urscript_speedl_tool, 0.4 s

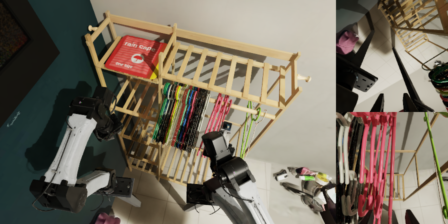R 216 707 279, 24 70 68, 94 0 -33, 39. L -208 701 311, 11 99 8, 78 -14 61, 26. Camera 921, 1 86 51, 100 -1 0

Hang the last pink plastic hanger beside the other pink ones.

speedl(in_tool([-0.001, 0.000, 0.002, 0.00, 0.00, 0.00]), a=5) # right
rq_move(148) # right
speedl(in_tool([0.000, 0.000, 0.000, 0.00, 0.00, 0.00]), a=5) # left
rq_move(184) # left
